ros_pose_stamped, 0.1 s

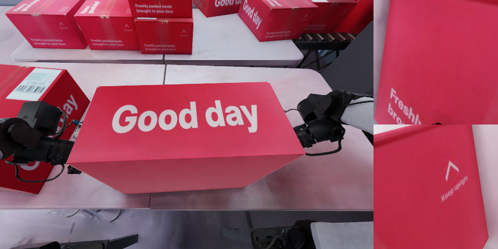R 248 -254 114, 1 68 -73, -24 -71 -66, 0. L 244 196 116, 9 -70 -71, 24 -68 70, 0. Camera 69 -4 555, 54 -6 -84, -6 -100 3
right_pose: {position: {x: 0.2479, y: -0.2544, z: 0.1144}, orientation: {x: -0.923, y: 0.116, z: 0.040, w: 0.365}}
right_gripper: {position: 0.0000}
left_pose: {position: {x: 0.2436, y: 0.1958, z: 0.1158}, orientation: {x: 0.915, y: 0.127, z: -0.005, w: 0.383}}
left_gripper: {position: 0.0000}

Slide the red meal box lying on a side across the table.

right_pose: {position: {x: 0.2486, y: -0.2408, z: 0.1142}, orientation: {x: -0.920, y: 0.090, z: 0.025, w: 0.379}}
left_pose: {position: {x: 0.2455, y: 0.1843, z: 0.1147}, orientation: {x: 0.914, y: 0.097, z: 0.011, w: 0.395}}
